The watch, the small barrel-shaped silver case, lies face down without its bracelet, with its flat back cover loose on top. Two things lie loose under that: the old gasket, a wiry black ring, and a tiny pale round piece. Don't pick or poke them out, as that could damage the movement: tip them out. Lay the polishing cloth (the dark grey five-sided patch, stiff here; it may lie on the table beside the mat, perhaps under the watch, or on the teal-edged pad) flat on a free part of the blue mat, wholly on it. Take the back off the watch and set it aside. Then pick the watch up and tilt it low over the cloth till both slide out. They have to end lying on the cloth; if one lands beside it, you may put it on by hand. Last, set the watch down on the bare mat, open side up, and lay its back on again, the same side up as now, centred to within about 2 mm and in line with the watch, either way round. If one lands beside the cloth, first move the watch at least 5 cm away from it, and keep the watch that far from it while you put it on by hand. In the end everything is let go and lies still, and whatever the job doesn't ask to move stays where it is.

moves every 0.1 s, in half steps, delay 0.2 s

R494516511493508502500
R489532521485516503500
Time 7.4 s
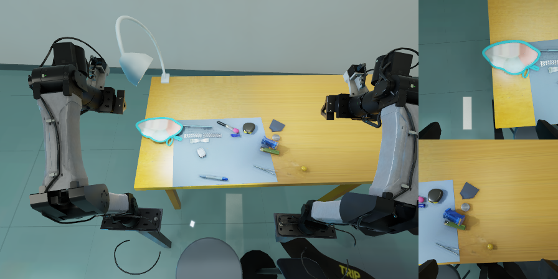C561 R599643351500587549600502496092 L424643357501588547600501496092

R481554538481520505500
R480568545481524505500
R483570545484526505500
R483568548486526502484
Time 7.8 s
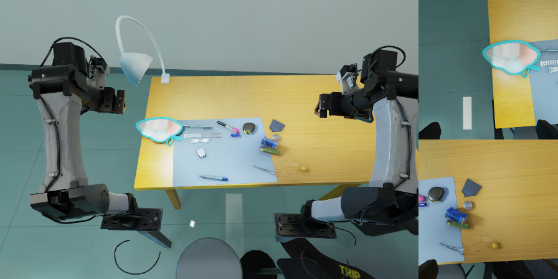C561 R596648354500591542600504493092 L424643357501588547600501496092

R483566555489526501485
R482568557489526501492
R490548540492522501500
R490548540492522501500
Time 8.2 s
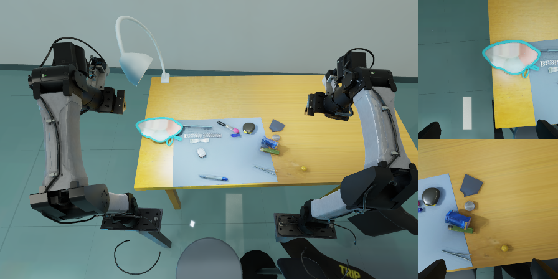C561 R591661363501595532598505482078 L424643357501588547600501496092

R487552540492522501500
R479566550487522500500
R485552536490516500500
R486552537490518500500
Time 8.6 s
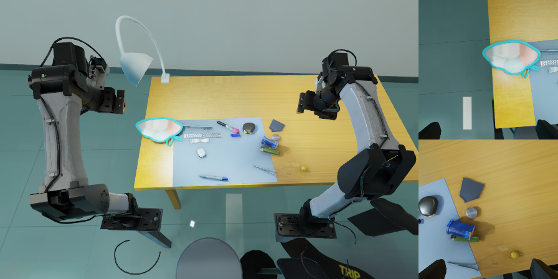C561 R589668368502596527596506474078 L424643357501588547600501496092

R485548542492520501500
R479560550489520501500
R483542542493516500500
R483538542493516500500
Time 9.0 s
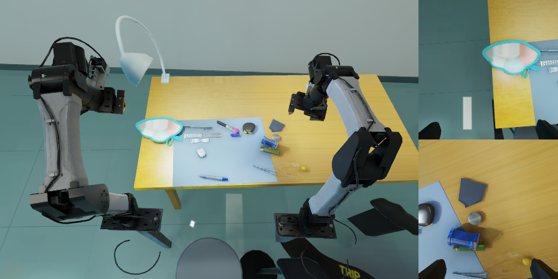C561 R585680374502598517594505466078 L424643357501588547600501496092

R482536547494518501500
R477550556492520501500
R484544538490516500500
R485546526490516500500
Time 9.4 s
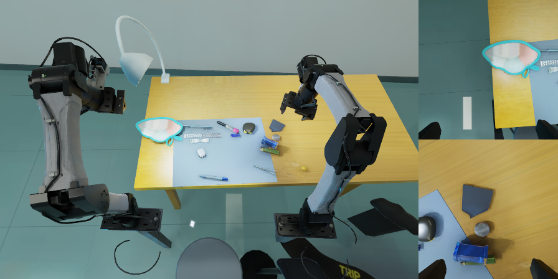C561 R583687380501599514592504460078 L424643357501588547600501496092

R487540523492516501500
R488540526492516501500
R486542525492514501500
R485536516492512501500
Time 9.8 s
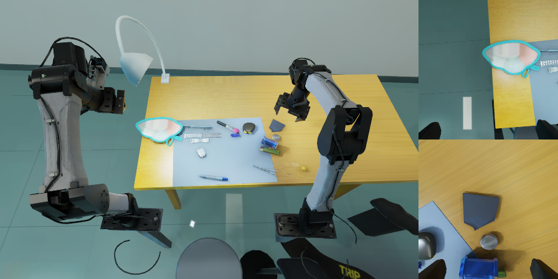C561 R581696385501600507588502453078 L424643357501588547600501496092

R487520510494508501500
R490514507494508501500
R491514505493508502500
R492518504493508502500
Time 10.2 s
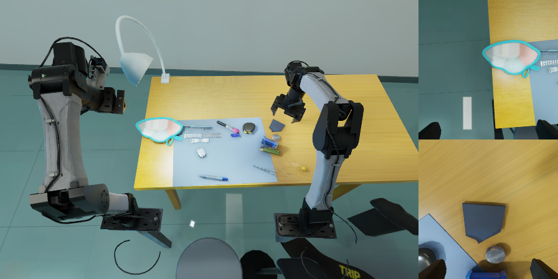C561 R580701387501600505586501449078 L424643357501588547600501496092

R490522500490508503500
R490522500490508503500
R490520500490508503500
R491516498492506504500
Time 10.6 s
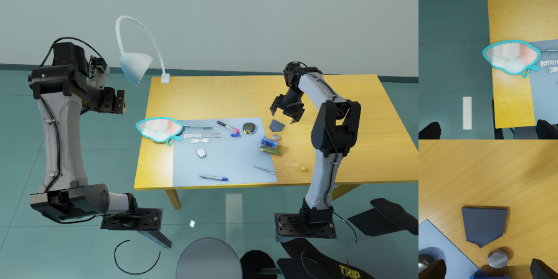C561 R580703388501600503585501447078 L424643357501588547600501496092

R492510497493504502500
R492506497493504502500
R492504497493504502500
R492504497493502502500
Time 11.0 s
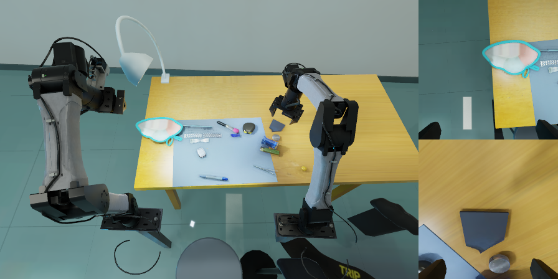C561 R580705389502600502584500445078 L424643357501588547600501496092

R492504494493502502500
R492504491493502502500
R493504490493502502500
R494504488493500502500
